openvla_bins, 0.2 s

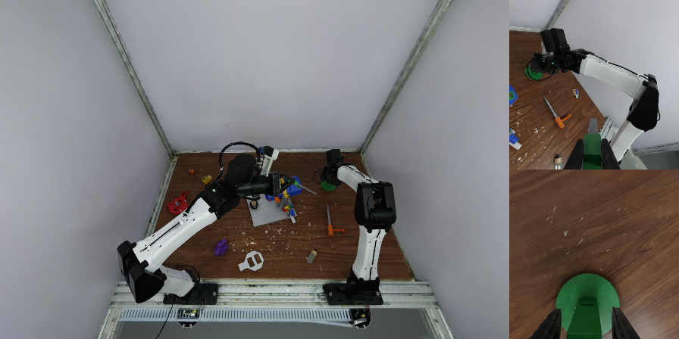R 396 50 1058, 28 21 94, 85 39 -35, 46. L 111 36 653, 91 -9 41, 42 2 -91, 16. Camera 910, -2 -64 -77

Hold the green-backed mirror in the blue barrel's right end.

128 128 128 128 128 128 125 128 128 128 128 128 128 0
